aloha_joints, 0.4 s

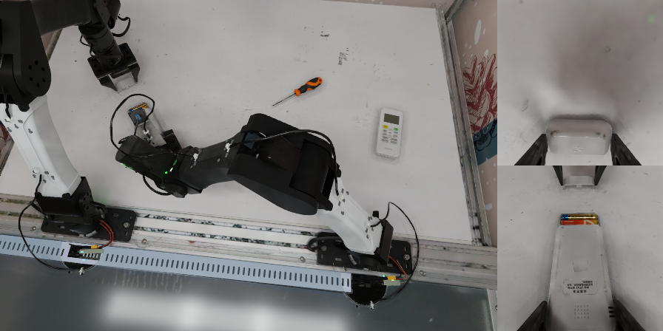R joints 77 130 78 9 34 26, 211 205 14, 67 47 -57, 58 -81 1, 56. L joints 2 117 82 -56 1 -35, 372 320 17, -1 0 -100, 60 -80 -1, 54. Camera -114 -67 719, 38 4 -93, 11 -99 0
[0.042, 2.045, 1.436, -0.976, 0.011, -0.602, 0.58, 1.346, 2.271, 1.364, 0.152, 0.589, 0.459, 0.60]

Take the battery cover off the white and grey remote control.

[0.059, 2.069, 1.477, -0.988, 0.006, -0.573, 0.53, 1.346, 2.271, 1.364, 0.152, 0.589, 0.459, 0.48]
